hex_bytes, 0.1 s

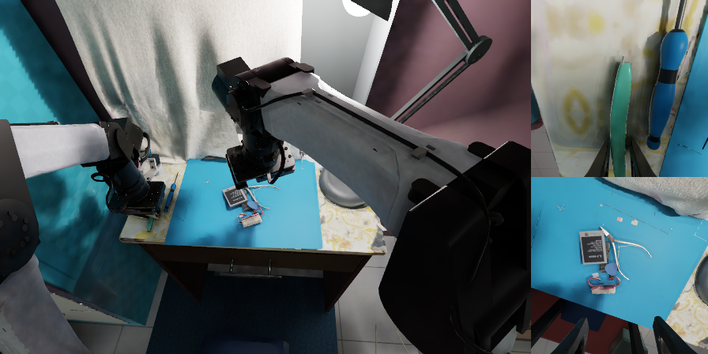R -25 430 319, -8 97 22, 94 0 34, 61. L -282 557 313, 0 100 1, 100 0 -3, 21. Camera 570, -2 80 60, 100 3 0

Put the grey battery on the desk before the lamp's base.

85978389D8017C67CB60F800800800800800800C88
